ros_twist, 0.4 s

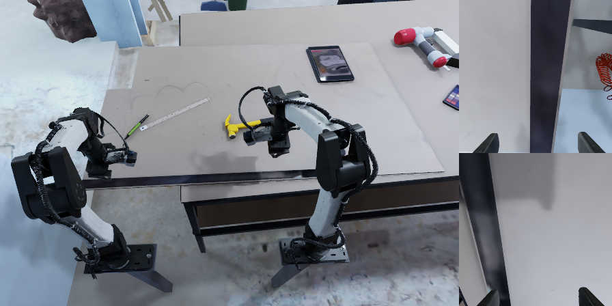R 334 -205 101, 6 3 -100, 100 2 6, 63. L 274 365 82, 0 0 -100, -100 -5 0, 64. Camera -190 -22 888, 54 -3 -84, -4 -100 1

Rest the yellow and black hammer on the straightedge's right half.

right_twist: {linear: {x: 0.140, y: 0.040, z: -0.005}, angular: {x: -0.01, y: 0.01, z: 0.10}}
right_gripper: {position: 0.064}
left_twist: {linear: {x: -0.010, y: 0.053, z: 0.067}, angular: {x: 0.01, y: -0.01, z: 0.31}}
left_gripper: {position: 0.064}
